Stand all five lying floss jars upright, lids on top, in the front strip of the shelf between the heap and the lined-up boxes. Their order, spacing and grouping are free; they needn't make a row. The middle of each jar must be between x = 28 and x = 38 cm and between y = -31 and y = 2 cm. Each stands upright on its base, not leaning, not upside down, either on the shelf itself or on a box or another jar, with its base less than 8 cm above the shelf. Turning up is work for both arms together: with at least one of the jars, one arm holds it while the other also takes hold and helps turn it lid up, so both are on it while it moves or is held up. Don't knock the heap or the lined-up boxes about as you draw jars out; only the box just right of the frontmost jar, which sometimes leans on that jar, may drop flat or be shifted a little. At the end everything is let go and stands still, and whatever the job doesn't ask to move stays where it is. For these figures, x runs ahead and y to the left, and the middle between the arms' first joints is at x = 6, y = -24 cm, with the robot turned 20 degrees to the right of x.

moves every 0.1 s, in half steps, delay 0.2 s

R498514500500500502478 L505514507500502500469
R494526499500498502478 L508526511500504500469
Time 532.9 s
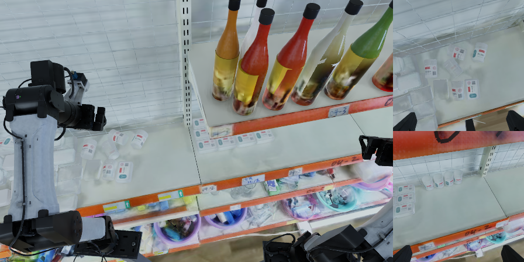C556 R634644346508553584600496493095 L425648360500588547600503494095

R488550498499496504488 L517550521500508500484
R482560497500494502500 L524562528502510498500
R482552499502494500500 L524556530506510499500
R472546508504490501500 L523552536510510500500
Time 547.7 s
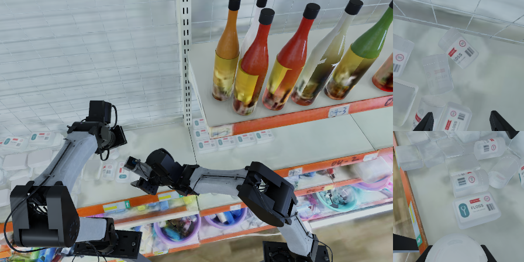C556 R450704338421557521525499597049 L429694370489591539591493542060

R490524498499504508490 L468522499479476507500
R491514495499502508490 L470528495483482505500
R493500493499502508490 L471526491487486506500
R495502491497502506490 L471526493489488506500
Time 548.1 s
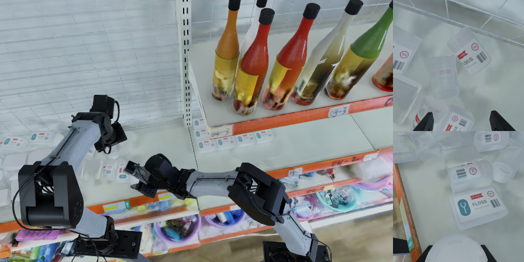C556 R449710339421557523527499596049 L427698371486594530587497550060

R497504491 L473528494491490507500
R498504490 L476526496493490507500
R498504490 L479524493493492507500
R500504490 L479526491491492507500
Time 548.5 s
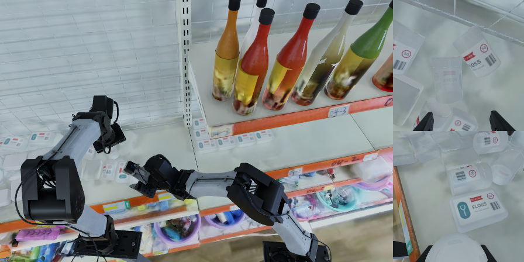C556 R449710339421556523527498596049 L425700372485595528585498552060

R500504490 L477530488489492506500
R500504490 L477532488489492504500
R499504492 L480530487489492504500
R501504494 L482524487491494505500
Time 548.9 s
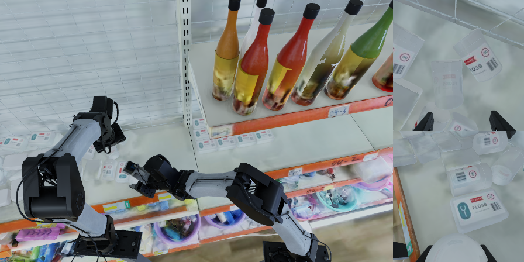C556 R448710338420556523527499596049 L425702373485595528585498553060

R503504496 L486520488491496505500
R503504496 L486518486491496505500
R503504496 L486516486491496505500
R502504498 L486518484491494505500
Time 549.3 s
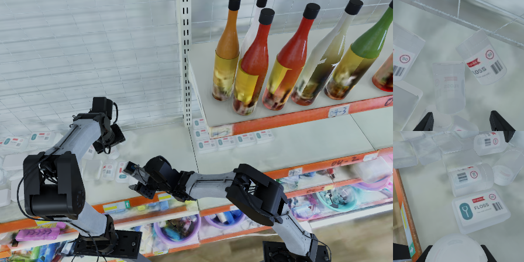C556 R448710338419554523528500596049 L424703373485595528584498554060

R502504498 L486516484489494504500
R502504498 L488514486491496505500
R502504498 L490510488493496505500
R502504498 L493502491495498503500
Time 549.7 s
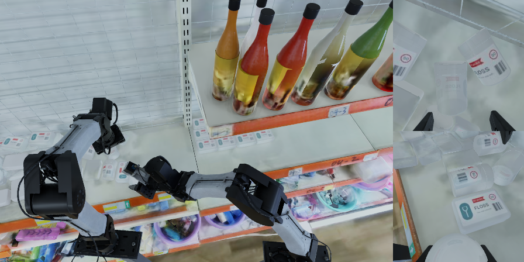C556 R448710338419554523528500596049 L423705372484595526584500554060

R502504498 L497502491
R502504498 L499502494
R502504498
R502504498
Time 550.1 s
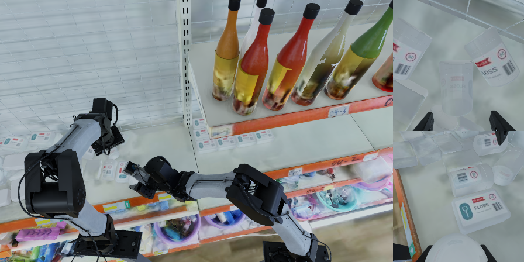C556 R448710338419554523528500596049 L422705371482595524583502555060

R502504498
R502504498
R502504498500498498525 L497512510504502501500
R502504498500498498525 L491522519506504501500
R502502498500500498522 L487534516504506501500
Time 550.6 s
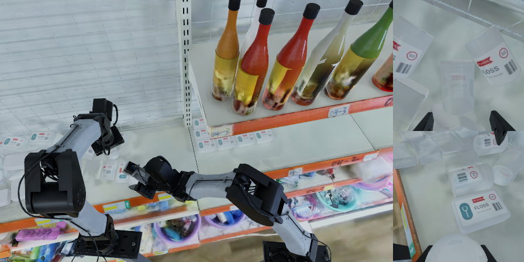C556 R448710338420555523528500596050 L422705371482596524583502555060

R498494502 L487538518504506501500
R495488503 L492524513504506501500
R497484506 L498510512504506499500
R504480503 L502498512504506499500
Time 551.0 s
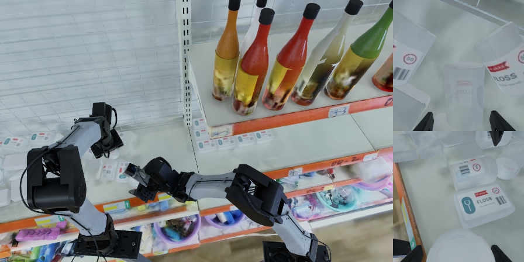C556 R449712337421557522528501596072 L420712370482596521583504556060

R510474502 L504496513504504499500
R520460499 L504496511504504499500
R524438500505500509500 L504496511504504499500
R528414504502500512500 L504496515506504499500
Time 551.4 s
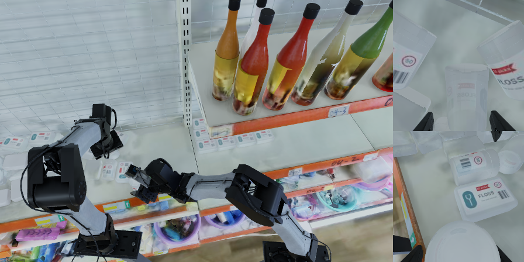C556 R451715336423560522528501596072 L419712370481596522583504555060

R527404508500500516500 L503494517506504499500
R522412514493500519500 L503506521506504499500
R521428519485500520500 L500516524506504499500
R519444523476500523500 L496534524506504499500
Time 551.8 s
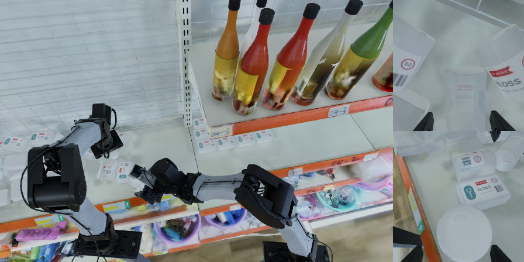C556 R456707335421557521527502596072 L419712372481595523584503555060

R515446523472500524500 L495544521504504499500
R511440520471500528500 L496542514
R505432519471498530500 L498532510501502496500
R503428519473498532500 L503514509
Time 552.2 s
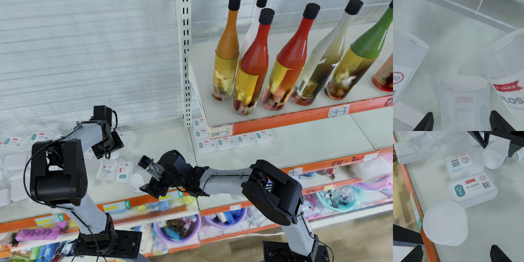C556 R460707339419556516529516594072 L418719373481595523584503554060

R505426521473498532500 L503504507
R505426521473498532500 L503500505502502498460
R507428519471496532500 L504500503502502498460
R507428519471496532500 L504502503500502498460
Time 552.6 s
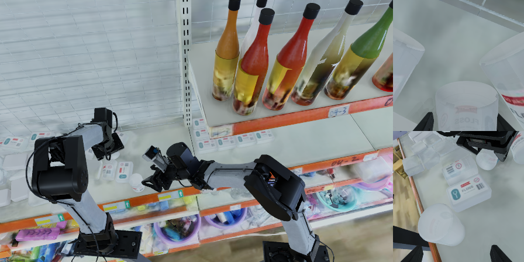C556 R462704342414550509528533590072 L418720374481595523584503554049

R507432517471496532500 L504502503500502498460
R509436518471496530500 L504502503500502498460
R509440518471496530500 L504500503
R511446518471496528500 L504490501
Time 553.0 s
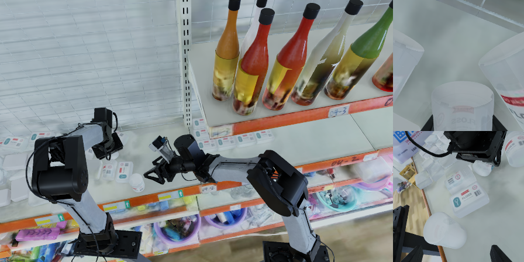C556 R464699346409541503525549584072 L418720374482595524584503554049

R511450520471496528500 L504478499
R511458518472496526500 L505448497
R511466518472496524500 L505418497503502496490
R508476511477496519500 L502412500
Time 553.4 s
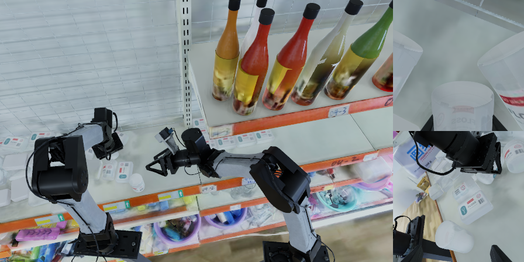C556 R466693350405531499519563576072 L418720374482596523584503554049

R510476514477496519500 L501408504506502499490
R512472516475496518500 L500414500
R515470523472498522500 L501438496494546511490
R518470525470498522500 L499454494488590524490
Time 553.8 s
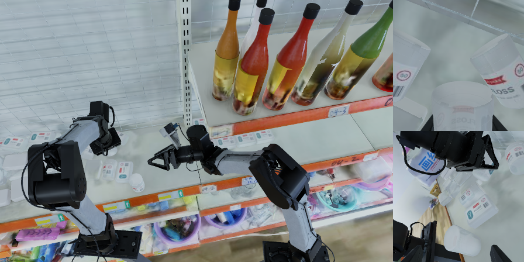C556 R467690352403523495514573567072 L419710374484596524585501553049

R518468525470498524500 L499468494483626534490
R517468523470496524500 L498472498480644539490
R517466521470496524500 L512466498492612525490
R517466521472496524500 L527458496503576509490
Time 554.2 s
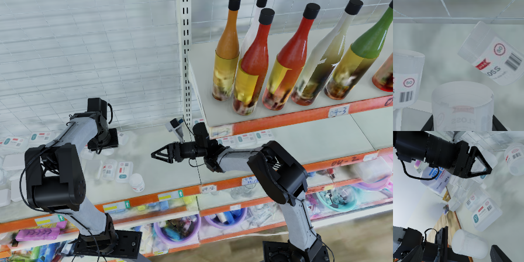C556 R469688356401513494508583555072 L419707373485596523599514506049

R515462523474496522500 L550448488512548490490
R515462523477496521500 L571444474516536476490
R509464518485498518500 L565456474512526477490
R502462516489498517500 L576460469510524471490
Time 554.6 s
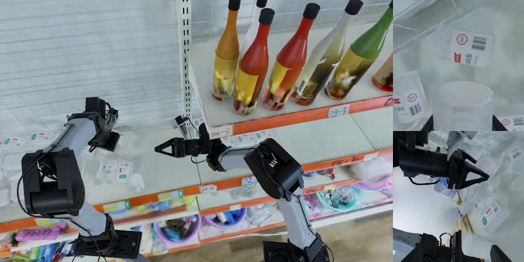C556 R472687359400505492501592540072 L422703371492596529596515475049

R496462516494498515500 L585460471511526467490
R494464515498498514500 L575466471509522471490
R488470512500498510500 L580458470511522469490
R482472511503498509500 L586456469513522468490
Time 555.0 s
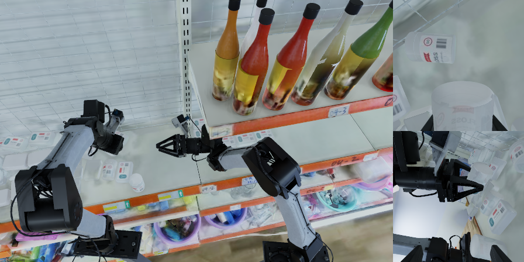C556 R471685361400499492497594533072 L432698367508594533594504466049

R484474512503500509500 L580462468511520469490
R484478510503500507500 L575460471510520471490
R485482506503500505500 L566462476508516473490
R483482503505500505500 L562466475508516475490
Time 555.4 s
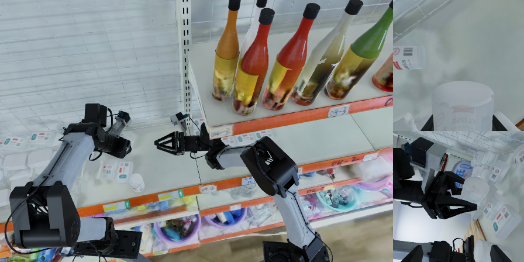C556 R470684362400498492495595532072 L442694364523590536590494457049

R485484506505500505500 L556470476508514477490
R487486508 L550472479507512479490
R490488511 L539476486504508484490
R492488511 L534476489504506486490
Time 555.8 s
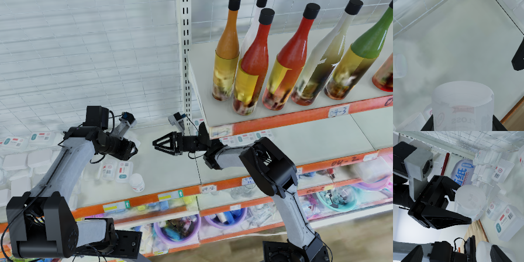C556 R468683361400497491494594533072 L448692361533587537586488451049

R492486511 L532476491504506486490
R490488511 L532474489506506487490
R493490507 L532474487506506487490
R493494505 L532476487506506487490
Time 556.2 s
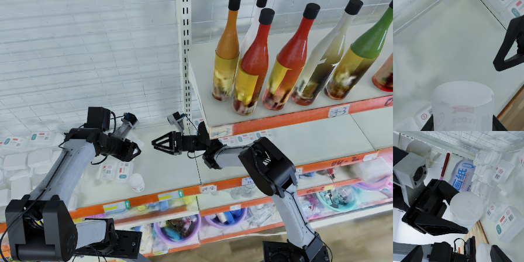C556 R468682362400496491493594534072 L451691360537585536585485449049

R495498503 L528478490506506487490
R497498504 L523480493506504489490
R497498504 L519480495505502491490
R497498504 L517480497505502493490
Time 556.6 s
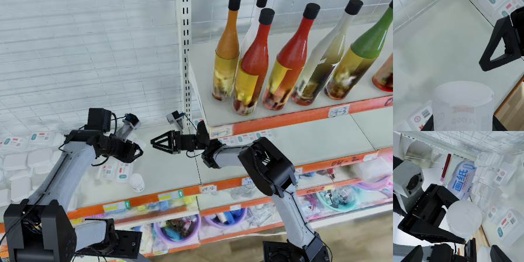C556 R467682362400496491493594534072 L453690359540584536583483447049

R497498504 L516480498505502493490
L516480498505502493490
L514482500505502495490
L508488501
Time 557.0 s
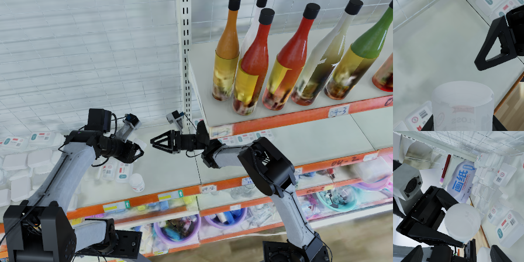C556 R467682362400496492493594535072 L454689358542583537583482447049

L504494503
L501496504
L499496504
L499496504
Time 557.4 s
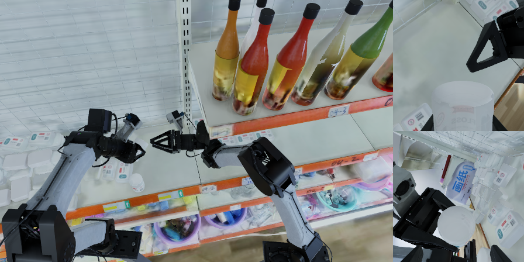C556 R467682362400496492493594535072 L455688358543582537582481447049

L499496504
L499496504
L499498504
L499498504
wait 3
R485504504503500494500
R470506510503500490500
R448500508505500491500
R435500502507500493500
R444502495505500497500
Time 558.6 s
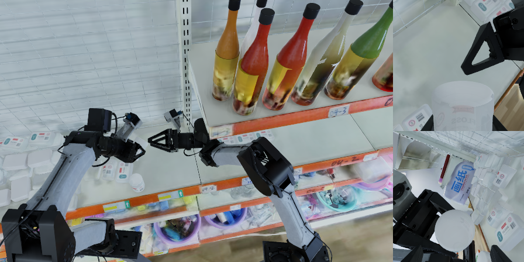C556 R462681364400498491494593536072 L455687358543582538582481446049

R458506494502500498500
R482508499500500498460
R497504508502502498460
R503500509502502498460
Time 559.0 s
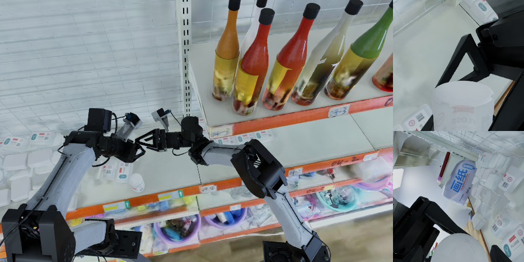C556 R454680362401498489494592538053 L455687358543582538582481446049

R503500509502502500460
R503500507502502500460
R503500507502502500460
R507498507511502494490 L504500501509500495490
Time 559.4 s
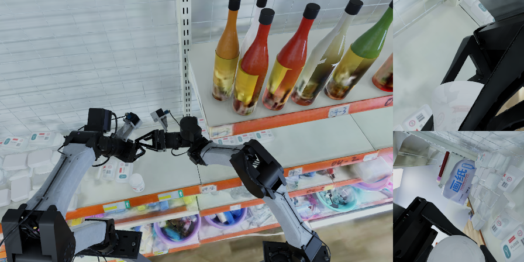C556 R454681362401499489495592538049 L455687358543582538582481446049

R509496507520502489490 L508498503518500489490
R512494504533502481490 L515496506531500483490
R516490500540502476490 L520492503538500476490
R520486501545502472490 L523486506543502472521
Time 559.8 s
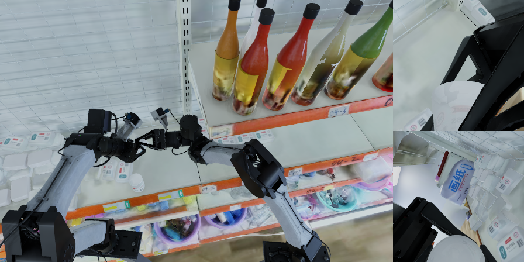C556 R454681363401502489497590544049 L456688360545578544582483445049

R520484503547504471490 L525484510545502471521
R517484505540504476490 L523484512538502474518
R516474498535500483490 L518484513532502479500
R516460498530498492490 L503476505520496487500
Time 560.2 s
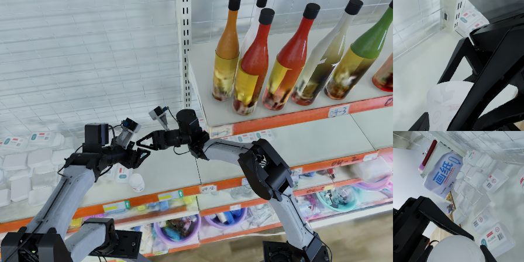C556 R456684363402519492511579560049 L459687360554562557580484442068

R515456496525498498490 L491468495513490492500
R521468495529498494490 L473458480505478495500
R526482490534496489490 L458460471496466497500
R535498485543496482490 L450478486488454498500
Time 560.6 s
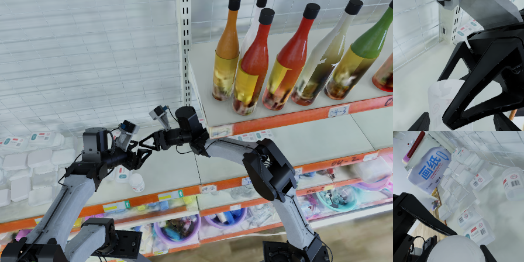C556 R458684365404526496516571569049 L460683359555555563580485442068

R541506484548498479490 L449500500482446501500
R545508485552498478490 L453524515476442500500
R545508487554496478490 L454532521475440502500
R541508486556496478490 L453528529477438503496
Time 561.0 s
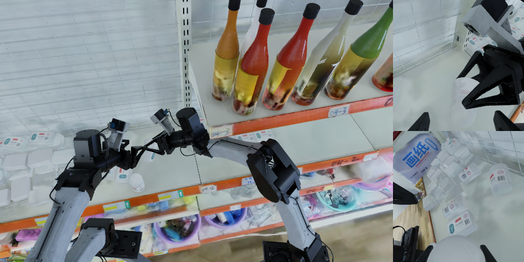C556 R463690364408539501523554581049 L455678358542556571590483460068

R539508482556496478490 L448522533481436503500
R523502455554496480490 L446518532483434503500
R507494430551496484490 L446514532487434504500
R497476443538496492490 L454508523491448505500
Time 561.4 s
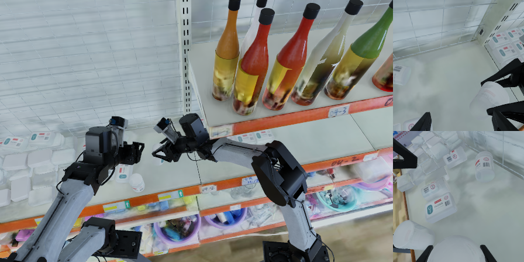C556 R469698361415551510529529591049 L451683362524566572597480486065

R484464443533498499490 L458510520493454505500
R484460447532502501490 L461510516493454505500
R487466441528504500490 L465512517491456505500
R479480442526502502490 L464516521489450504500
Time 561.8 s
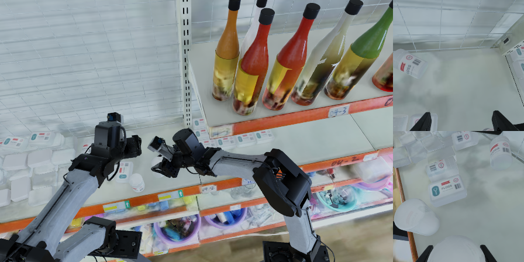C556 R468702350420558516527512595049 L448685366508570571598481508065

R471494453521502505490 L462520524489444504500
R477508478517504509490 L462524526487440506500
R479522495511504510490 L458524524487438506500
R484526502507504509490 L456522522487436508500
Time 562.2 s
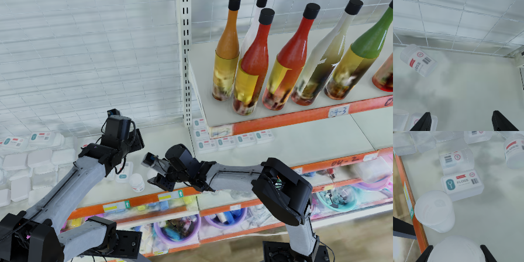C556 R464704340422559520526502597049 L446688371493574566594482529065

R490526500503502507490 L457522520489436508500
R495506495501500508490 L457524516487436508500
R495496493501500508490 L456526511484436510500
R497496491499500506490 L454526509484436510500
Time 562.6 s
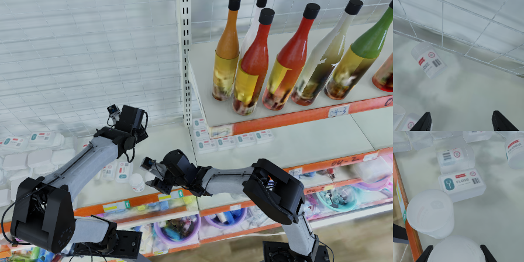C556 R462709341421557523527499596049 L444691378477579557583485554065

R499498492499500506490 L454526507484436512500
R500500490497498506490 L455528503482438513500
R498498490497498506490 L454528499480438513500
R498498490 L450532494480442513500
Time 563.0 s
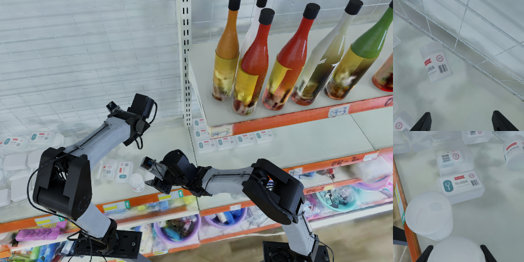C556 R462708342421557524528499596049 L442694384463582543564489576065

R497496491 L447534488478448513500
R499496494 L445538479479462515500
R500496498 L445538473481474515500
L450534470486484514500
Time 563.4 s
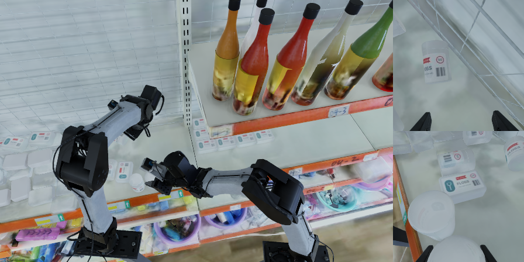C556 R462709341420555524528499596049 L441699389456585529545493589065

L455528475488488514500
L457528475488490514500
L462528474486492514500
L462530474486494514500
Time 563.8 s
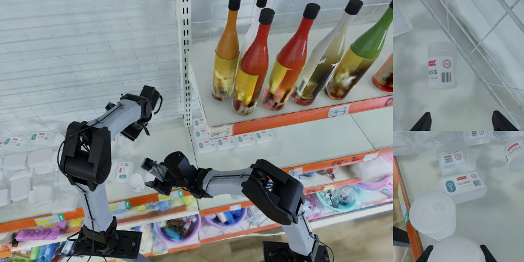C556 R462709341420555523528500596049 L439702389455585526541494591065

L462530474486494514500
L461534476486496512500
L462532474486496512500
L464528472486496512500
